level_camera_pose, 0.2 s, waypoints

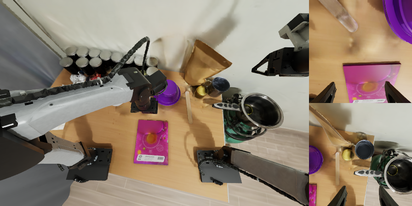R 361 263 228, 2 88 47, 100 0 -3, 51. L -45 473 156, 2 100 1, 100 -2 -7, 76. Camera 572, 0 92 38, 100 0 0
R590566307502588547600500497051 L489618289502600501600498493076

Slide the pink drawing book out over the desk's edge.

R589565306501588548600499500052 L488618289502600500600498494076
